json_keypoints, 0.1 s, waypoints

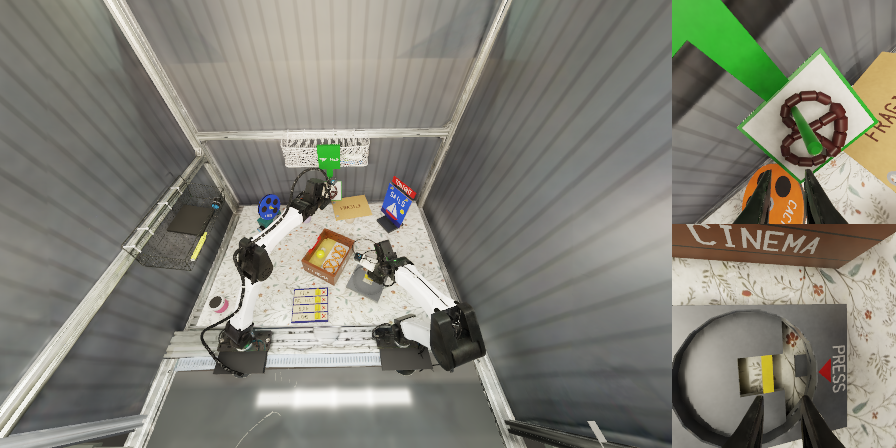R 249 -216 88, 37 22 -90, 83 -51 22, 28. L 576 -2 262, 88 -19 -44, -43 -72 -55, 23. Camera -135 -67 901, 63 1 -78, -2 -100 -2
{"right": {"points": [205.0, -241.8, 196.3, 229.3, -203.6, 82.6, 269.2, -228.0, 93.0]}, "left": {"points": [471.2, 20.9, 315.1, 567.2, -17.1, 250.3, 585.7, 14.1, 273.9]}}

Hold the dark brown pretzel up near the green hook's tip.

{"right": {"points": [204.5, -242.7, 196.1, 229.2, -203.9, 82.6, 269.6, -228.3, 93.4]}, "left": {"points": [493.1, 20.0, 299.1, 589.2, -17.3, 234.3, 607.3, 12.9, 257.2]}}
